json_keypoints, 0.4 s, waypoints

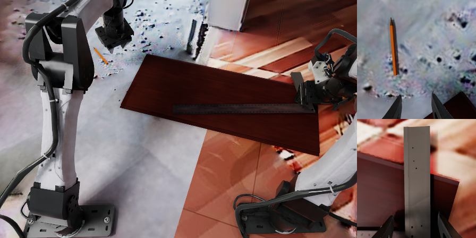R 348 -417 22, 43 1 -90, -1 -100 -2, 56. L 535 195 68, 27 17 -95, 57 -82 2, 38. Camera -106 2 617, 54 -2 -84, -2 -100 1
{"right": {"points": [296.5, -418.3, 130.4, 348.0, -378.6, 22.6, 347.4, -454.8, 21.2]}, "left": {"points": [503.0, 174.8, 181.6, 551.7, 170.9, 68.3, 519.0, 218.6, 67.3]}}

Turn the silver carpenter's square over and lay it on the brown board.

{"right": {"points": [298.1, -420.1, 129.9, 348.2, -380.7, 21.3, 347.7, -457.3, 20.3]}, "left": {"points": [521.0, 230.2, 158.6, 572.4, 233.1, 46.4, 538.2, 279.2, 46.6]}}
